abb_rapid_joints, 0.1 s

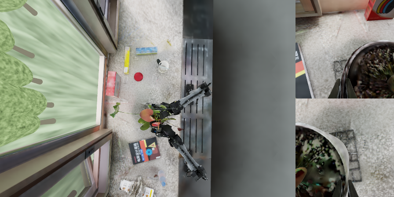R joints 33 86 80 -63 14 43, 301 -159 201, 42 -1 -91, -19 -98 -8, 11. L joints -53 97 75 -23 -29 -31, 343 -3 197, 76 -19 -62, -20 -98 6, 10. Camera 397 -149 1437, 0 -7 -100, -100 -4 0
T_ROB_R: MoveAbsJ [33.3,86.1,79.6,-63.1,13.8,42.7], vmax, fine, tool0;
T_ROB_R: g_MoveTo 10.9;
T_ROB_L: MoveAbsJ [-52.6,96.8,75.0,-23.0,-29.4,-30.6], vmax, fine, tool0;
T_ROB_L: g_MoveTo 10.0;

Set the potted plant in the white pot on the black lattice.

T_ROB_R: MoveAbsJ [33.0,86.5,78.5,-64.0,15.1,43.6], vmax, fine, tool0;
T_ROB_R: g_MoveTo 0.0;
T_ROB_L: MoveAbsJ [-53.0,97.3,75.1,-21.3,-29.9,-30.3], vmax, fine, tool0;
T_ROB_L: g_MoveTo 0.0;
